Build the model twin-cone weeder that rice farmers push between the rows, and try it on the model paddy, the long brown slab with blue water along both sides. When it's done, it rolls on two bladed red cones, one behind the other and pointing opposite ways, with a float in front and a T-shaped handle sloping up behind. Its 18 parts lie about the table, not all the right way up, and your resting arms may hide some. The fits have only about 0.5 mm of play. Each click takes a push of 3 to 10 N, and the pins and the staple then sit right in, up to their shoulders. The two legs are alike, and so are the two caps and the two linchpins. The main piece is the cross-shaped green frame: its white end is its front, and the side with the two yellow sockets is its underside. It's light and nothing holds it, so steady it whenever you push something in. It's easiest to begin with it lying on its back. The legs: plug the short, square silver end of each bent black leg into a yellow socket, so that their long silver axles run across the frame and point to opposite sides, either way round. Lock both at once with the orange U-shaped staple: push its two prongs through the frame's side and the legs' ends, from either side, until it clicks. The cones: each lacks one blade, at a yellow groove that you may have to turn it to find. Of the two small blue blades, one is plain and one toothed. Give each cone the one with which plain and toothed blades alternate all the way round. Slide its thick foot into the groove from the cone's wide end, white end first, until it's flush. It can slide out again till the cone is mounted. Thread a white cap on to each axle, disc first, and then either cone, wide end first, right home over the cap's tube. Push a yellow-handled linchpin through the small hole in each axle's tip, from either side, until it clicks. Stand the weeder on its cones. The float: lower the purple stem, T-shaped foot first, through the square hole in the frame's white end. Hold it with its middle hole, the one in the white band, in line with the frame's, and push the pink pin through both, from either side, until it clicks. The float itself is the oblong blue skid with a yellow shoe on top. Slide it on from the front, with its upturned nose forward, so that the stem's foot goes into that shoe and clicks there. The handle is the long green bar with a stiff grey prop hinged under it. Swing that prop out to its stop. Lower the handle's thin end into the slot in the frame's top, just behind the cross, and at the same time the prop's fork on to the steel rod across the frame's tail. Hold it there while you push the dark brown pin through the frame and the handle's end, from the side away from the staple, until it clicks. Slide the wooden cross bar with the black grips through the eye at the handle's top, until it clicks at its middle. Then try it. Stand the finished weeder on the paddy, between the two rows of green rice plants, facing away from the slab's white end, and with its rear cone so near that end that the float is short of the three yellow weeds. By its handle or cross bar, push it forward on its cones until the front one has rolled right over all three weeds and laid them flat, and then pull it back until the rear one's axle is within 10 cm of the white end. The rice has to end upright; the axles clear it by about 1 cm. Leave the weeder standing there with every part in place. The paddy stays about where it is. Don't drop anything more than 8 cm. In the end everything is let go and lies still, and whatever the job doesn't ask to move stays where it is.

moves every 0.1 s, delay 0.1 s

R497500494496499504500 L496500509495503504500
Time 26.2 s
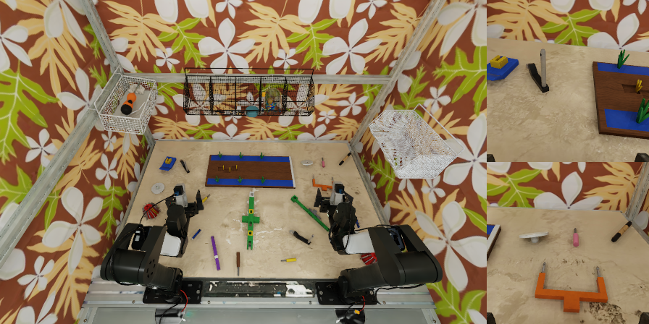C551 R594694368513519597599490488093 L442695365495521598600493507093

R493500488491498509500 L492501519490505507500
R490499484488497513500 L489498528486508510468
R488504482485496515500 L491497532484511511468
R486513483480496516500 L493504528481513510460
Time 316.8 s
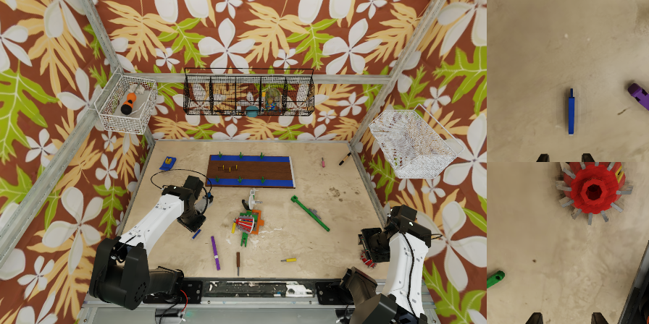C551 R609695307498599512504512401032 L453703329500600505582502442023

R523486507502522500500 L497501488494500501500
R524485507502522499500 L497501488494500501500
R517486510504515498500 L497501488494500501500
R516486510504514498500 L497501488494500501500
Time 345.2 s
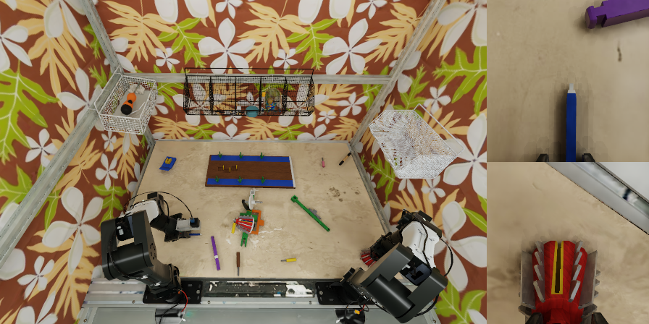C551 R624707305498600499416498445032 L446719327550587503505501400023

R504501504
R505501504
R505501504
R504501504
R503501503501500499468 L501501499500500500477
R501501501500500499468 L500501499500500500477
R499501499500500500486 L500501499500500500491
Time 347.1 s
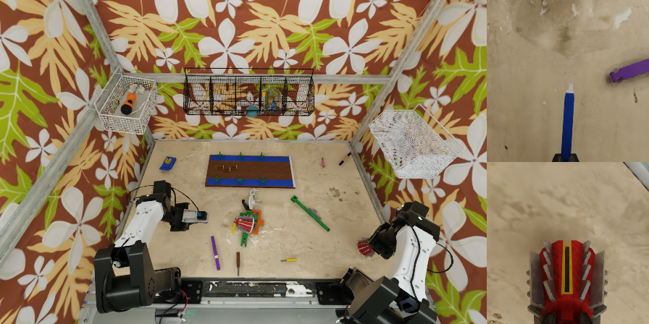C551 R615692311507598518429518432016 L457700335551584521495527404005

R476490512512492499490 L525479525520503494496
R472489515514489499490 L529477527522504494496
R472487516516489498490 L529474528523505493496
R474487517517490498490 L527474529523504493496
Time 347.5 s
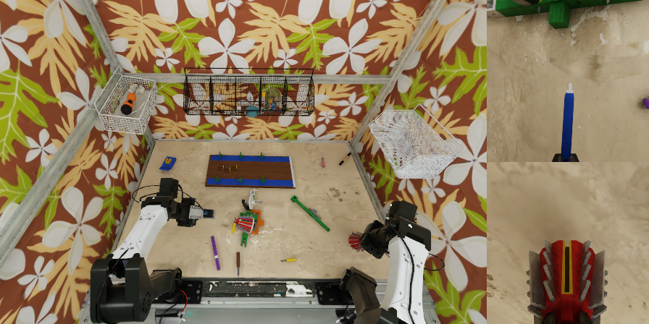C551 R605689314505595531440528425016 L466694342556576532491544411005

R474487519517489499490 L527474529523505492496
R475485521518490499490 L527473528523506492496
R476483522519489499490 L527471528523506491496
R476483523519489499490 L528469528524507491496
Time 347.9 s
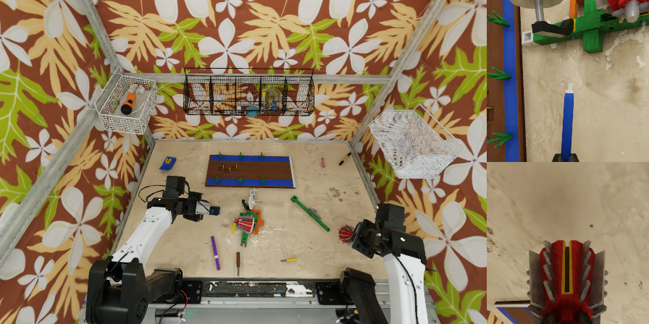C551 R597686317501590544452539421016 L472689347561568540489558419005

R478482524520490499490 L529469528524507491496
R479481525520490499490 L529470528523508491496
R479480526521490499490 L529471528523509490496
R479478526522490499490 L528469528523509490496
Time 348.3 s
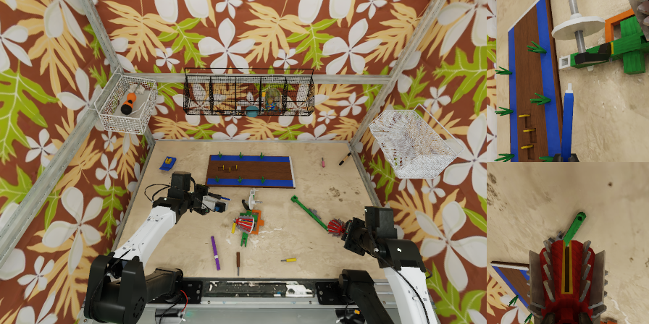C551 R588684321492583556465550421016 L480684354569557545486572431005

R478476527523490500490 L529465527524510490496
R478474527523490501490 L530462527525510489496
R477473528524489501490 L530459528526511489496
R476472528524488501490 L530455528527511489496
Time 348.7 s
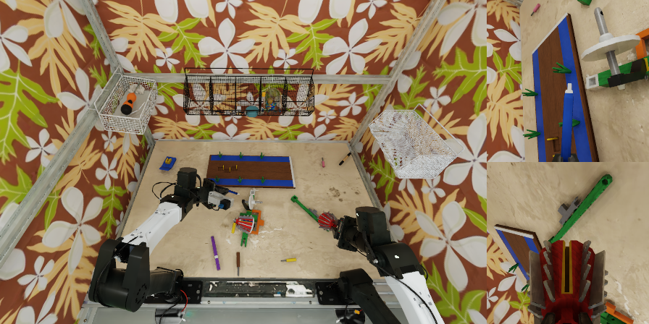C551 R579681326482573566478562425016 L489680361578543545486583445005

R474470528525487502490 L529453527527512488496
R474468529525486502490 L529453526527512488496
R472467528526485502490 L529454525527513489496
R470465527527483503490 L530454523527513489496
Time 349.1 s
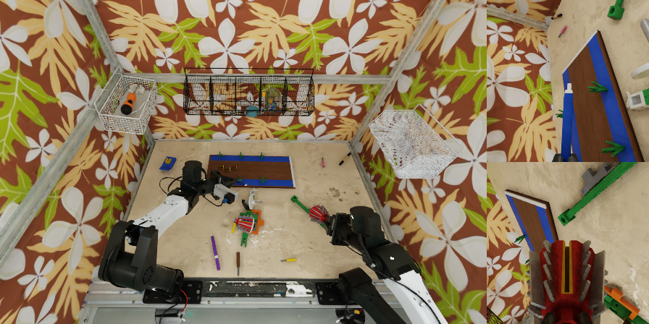C551 R573678330474564572486571431016 L495674368585531543488590459005

R467465526527482503490 L530453521528513489496
R466463526527481504490 L529454520527513489496
R464462525527480504490 L528455519527514489496
R464461524527480505490 L528456517526514489496
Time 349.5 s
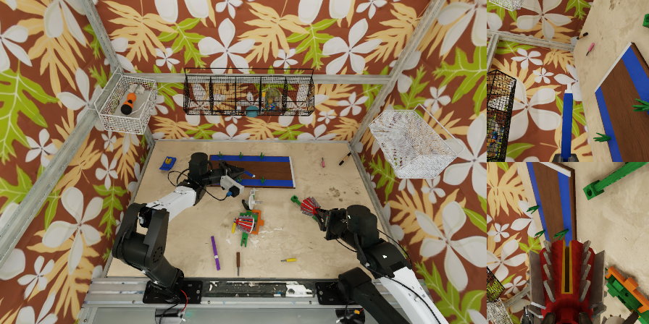C551 R565675336461553576495581441016 L504666375592516536492597477005

R463460523527479505490 L528457515526514489496
R463458521528479506490 L527464501520510491496
R463456520529478506490 L525471490515506494496
R463455519530478507490 L517477487510502495496
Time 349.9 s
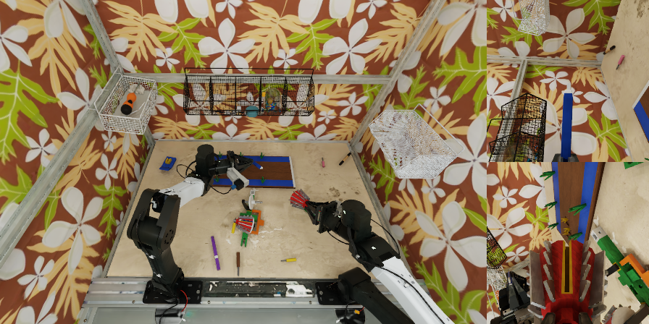C551 R556673341447542574502588452016 L512660378596506526496600493005

R463453518530478507490 L508481492508500496496
R464452517531478508490 L500482498507498496496
R465451515531478508490 L498484500506497497496
R468451512531479508490 L497484500506497497496
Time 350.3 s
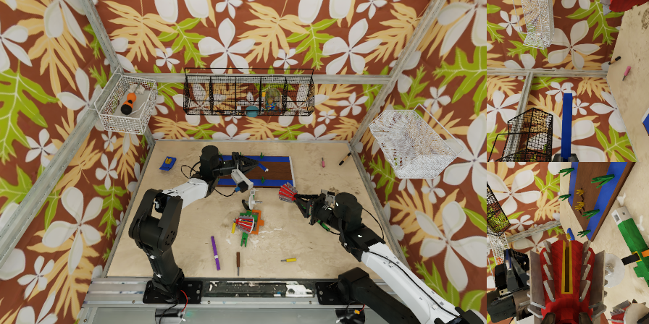C551 R546671347432531566507593464016 L515659376597504524497600495005

R472450510530481508490 L497484500506497497496
R476452507528484508490 L497485500505497497496
R483454504525488507490 L498485500506497497496
R486455503524490507490 L498484500506497497496
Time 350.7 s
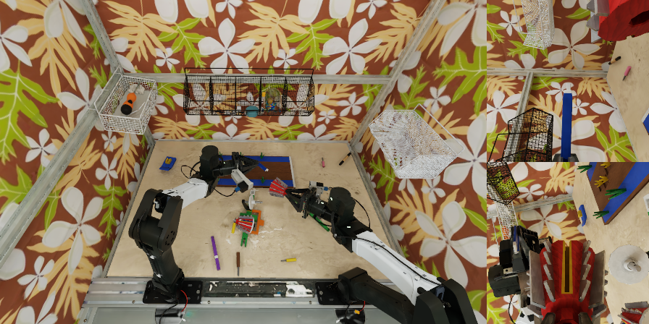C551 R539668350422520559507597475016 L515659376597504524497600495005

R488456503522491506490 L497484500506497497496
R489459504521492506490 L497485500506497497496
R489460504520492505490 L497485500506498497496
R489458504521492506490 L498485500506498497496
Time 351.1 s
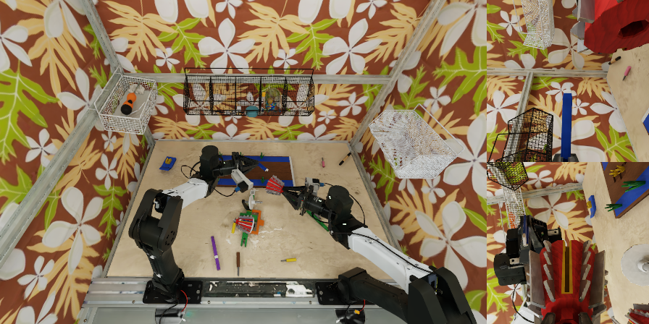C551 R537667351418515555506598481016 L515659376597504524497600495005

R489457504521492506490 L498484500506497497496
R491459503520493506490 L498484500506497497496
R493460501518494505490 L497485500505497497496
R495462500517496504490 L497484500506497497496
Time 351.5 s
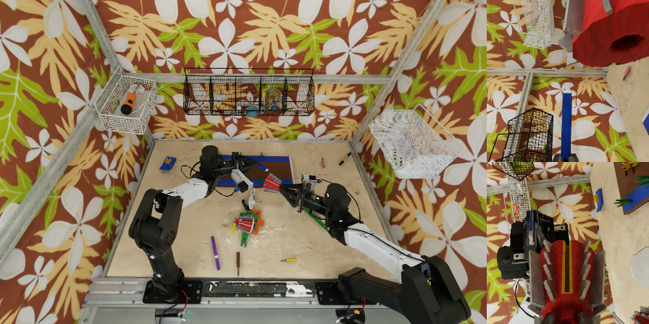C551 R534665352415511552504599486016 L515659376597504524497600495005

R497463500516497504490 L497485500506497497496
R498466500515497504490 L498485500506497497496
R498467500515497504490 L498485500505497497496
R498467500515498504490 L497484500506497497496
